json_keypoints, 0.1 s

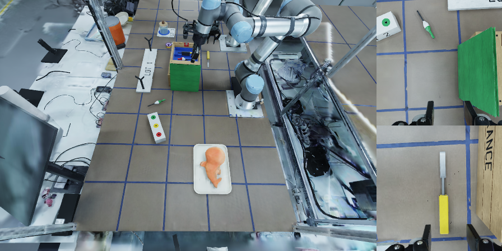R 250 -139 165, 0 0 -100, 100 -3 0, 44. L 413 325 371, 22 0 -98, -3 -100 0, 40. Camera 455 1131 1014, -2 -48 -87, -100 -1 3
{"right": {"points": [249.0, -139.3, 285.0, 217.6, -138.3, 164.9, 281.4, -140.3, 165.2]}, "left": {"points": [387.1, 325.6, 488.6, 412.2, 295.2, 371.4, 414.3, 355.2, 371.6]}}

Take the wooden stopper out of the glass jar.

{"right": {"points": [271.0, -142.9, 290.1, 239.6, -143.0, 170.0, 303.6, -142.7, 170.3]}, "left": {"points": [387.2, 324.7, 488.1, 412.2, 294.5, 370.8, 414.3, 354.3, 371.1]}}
